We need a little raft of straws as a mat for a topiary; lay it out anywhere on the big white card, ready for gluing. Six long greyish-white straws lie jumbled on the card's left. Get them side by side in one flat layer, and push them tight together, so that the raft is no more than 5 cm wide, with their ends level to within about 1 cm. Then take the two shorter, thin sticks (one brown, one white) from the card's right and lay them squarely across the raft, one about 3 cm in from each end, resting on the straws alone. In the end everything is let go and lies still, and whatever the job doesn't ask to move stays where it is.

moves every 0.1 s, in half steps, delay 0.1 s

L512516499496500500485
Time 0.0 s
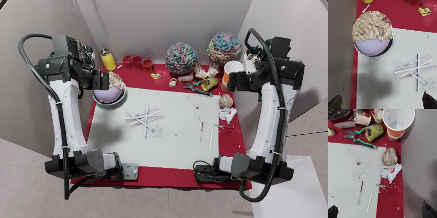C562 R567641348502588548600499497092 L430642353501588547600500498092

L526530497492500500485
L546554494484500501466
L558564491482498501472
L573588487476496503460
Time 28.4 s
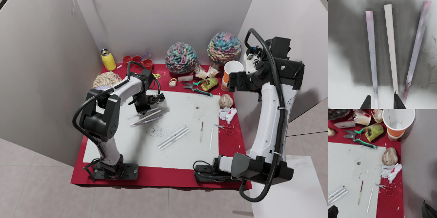C562 R567641348502588548600499497092 L467709356498600497534498406024

L500488504
L500494502
hold
hold
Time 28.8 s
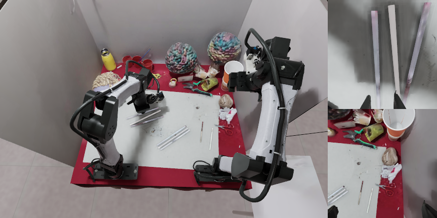C562 R567641348502588548600499497092 L467707357499600499534500406024

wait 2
L500524504
L496550508
L494568502
L494582494490500502500
L497566488488500503500
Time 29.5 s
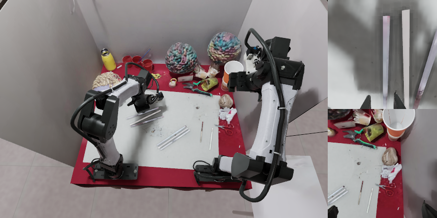C562 R567641348502588548600499497092 L467712359500600504535504406024

L497542486488500503500
L498522490492500502500
L500518494494500500500
L500518492494500502500
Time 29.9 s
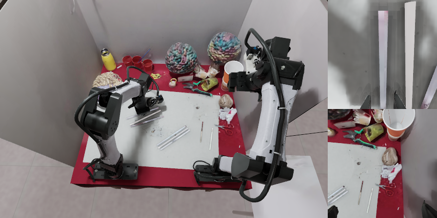C562 R567641348502588548600499497092 L466717359500600502535502406024

L500518492492500502500
L500516492494500502500
L500512494
L502504498498500500482
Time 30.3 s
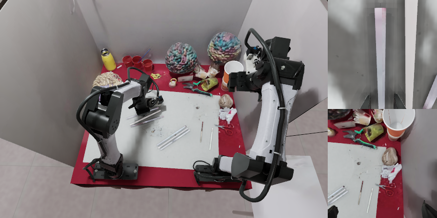C562 R567641348502588548600499497092 L466718358499600500535500406024

L500504498498500500482
L500504500500500502493
hold
hold
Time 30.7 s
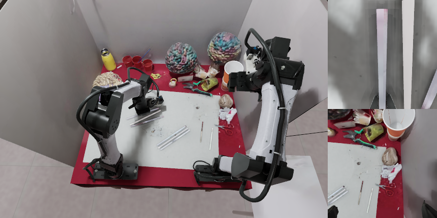C562 R567641348502588548600499497092 L466718358500600499535499406007

hold
L498488500
L498472500
L517454489500496500500
L537438484504494500500
L577434469510486496500
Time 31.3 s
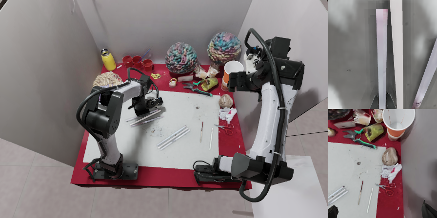C562 R567641348502588548600499497092 L466718354498600494536495407007

L610436455516480495500
L629450436516472495500
L634464418512464497500
L618478419508462496500
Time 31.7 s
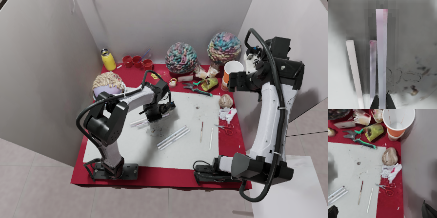C562 R567641348502588548600499497092 L486713341498600497539498408007

L601484428506462496500
L574488451506464496500
L562494467506470496500
L542492490506478496500
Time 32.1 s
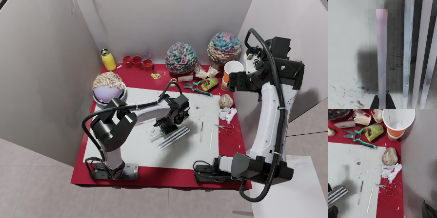C562 R567641348502588548600499497092 L497713330496600497549499413007

L532486503506486494500
L525482513506490494500
L523480513506494492500
L523480513506496494500
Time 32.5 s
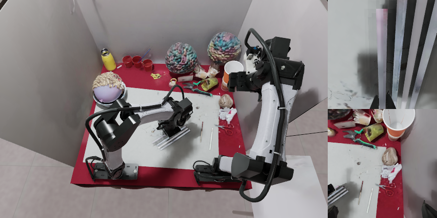C562 R567641348502588548600499497092 L499714328496600497555500416007

L522482511506498494500
L518484509506500494500
L508490504
L504492504
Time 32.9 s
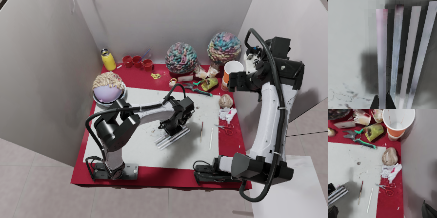C562 R567641348502588548600499497092 L501713329498600498556500417007

L504492504
L502494502
L502496502
L502496502
L502496502
L502496502
L500496502
L500496502
L500496502
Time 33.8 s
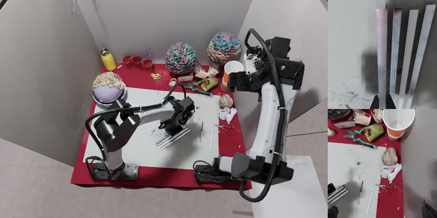C562 R567641348502588548600499497092 L502712329499600499555500417007

hold
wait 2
L498514498
L498526498
L492540494
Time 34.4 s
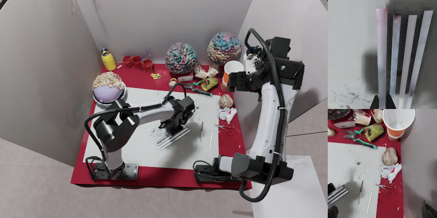C562 R567641348502588548600499497092 L504712331502600502555500417007

L481552487494500508500
L473550481491500512500
L473544479489500512500
L473538479489500514500
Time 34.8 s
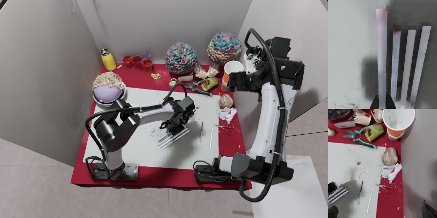C562 R567641348502588548600499497092 L505714331504600503555500417007

L475536481489500514500
L475536481489500512500
L475536481491500512500
L479528483492500510508
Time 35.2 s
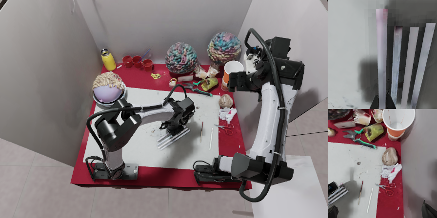C562 R567641348502588548600499497092 L503716330501600501555500417007

L488514491496500506508
L496488496498500502505
L496470496
L496446504
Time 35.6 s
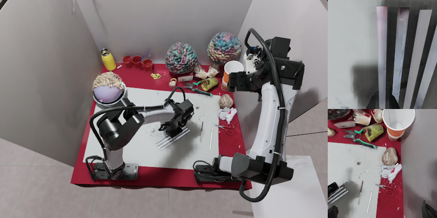C562 R567641348502588548600499497092 L501718329498600499555500417014

L503422518504502494500
L490416550509504486505
L469422575511508484505
L432442595509510488500
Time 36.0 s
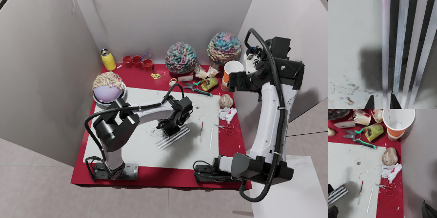C562 R567641348502588548600499497092 L497712329495600496555500416018

L415456602506516490500
L416466598508520490500
L422470593508522490500
L443476576510522490500
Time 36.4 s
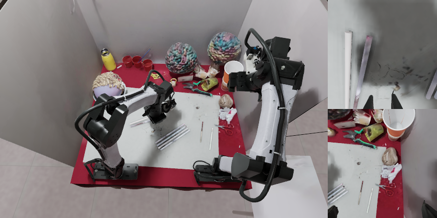C562 R567641348502588548600499497092 L479709345496600495554497416019

L459482564510520492500
L480484543508516494500
L494484534508512494500
L505484526508508496500
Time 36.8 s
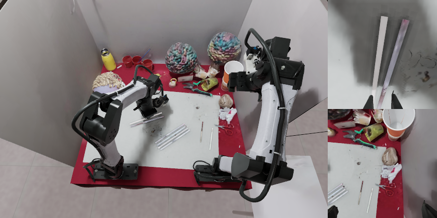C562 R567641348502588548600499497092 L473709349497600495548497412019

L505484524508504496500
L505486524508502496500
L507484524508500496500
L503488520506500496500
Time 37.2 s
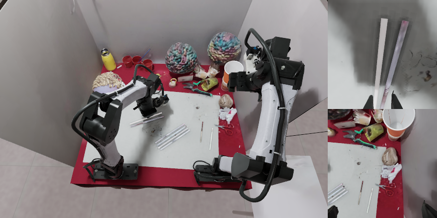C562 R567641348502588548600499497092 L474708351498600497546498411019

L501492512
L500496506
hold
hold
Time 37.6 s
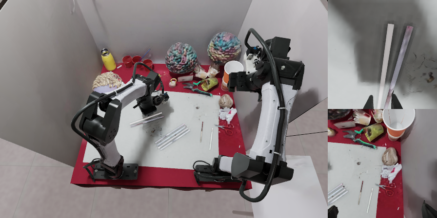C562 R567641348502588548600499497092 L474707353499600499546499411019

hold
hold
L516506501500506500500
L530512503500514500500
L538532504500518500500
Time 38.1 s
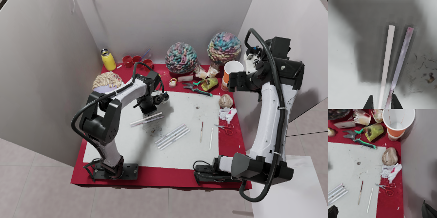C562 R567641348502588548600499497092 L475707354500600500545500411019

L538548500498522500500
L524562493496516502500
L513572487494510502500
L501556476492506504500
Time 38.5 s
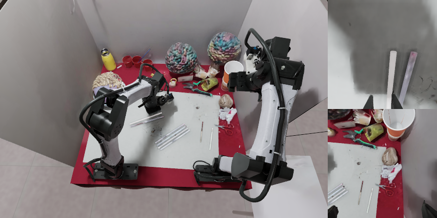C562 R567641348502588548600499497092 L480713358501600503539502408019

L494540464490504506500
L495524468492504504500
L497520470492504504500
L497520468492504504500
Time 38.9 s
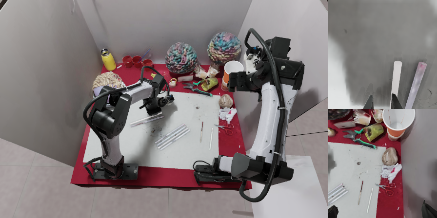C562 R567641348502588548600499497092 L480717358501600503538502408019

L497518468492504504500
L495518468492504504500
L495518468490504504500
L497518468490504504488
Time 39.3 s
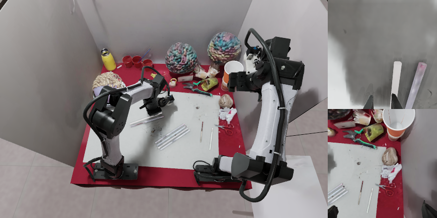C562 R567641348502588548600499497092 L480717358501600503538503408019

L497518468490504504488
L497516472492502502495
L499510482
L500504492
